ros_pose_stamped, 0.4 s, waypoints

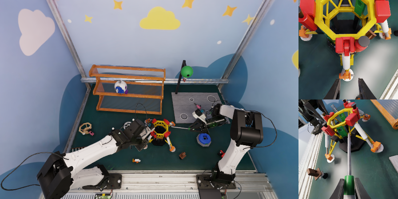R 272 -205 110, -8 88 -46, 92 -12 -38, 16. L 192 79 120, 34 -46 -82, -78 -62 3, 31. Camera -138 74 882, 64 -2 -77, 0 -100 2
right_pose: {position: {x: 0.2717, y: -0.2055, z: 0.1098}, orientation: {x: -0.702, y: -0.488, z: -0.258, w: 0.450}}
right_gripper: {position: 0.0156}
left_pose: {position: {x: 0.1916, y: 0.0794, z: 0.1195}, orientation: {x: 0.862, y: -0.410, z: 0.262, w: 0.142}}
left_gripper: {position: 0.0308}

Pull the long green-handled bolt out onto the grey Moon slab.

right_pose: {position: {x: 0.4000, y: -0.2813, z: 0.0726}, orientation: {x: -0.706, y: -0.513, z: -0.392, w: 0.290}}
right_gripper: {position: 0.0007}
left_pose: {position: {x: 0.1915, y: 0.0795, z: 0.1195}, orientation: {x: 0.862, y: -0.409, z: 0.262, w: 0.143}}
left_gripper: {position: 0.0316}
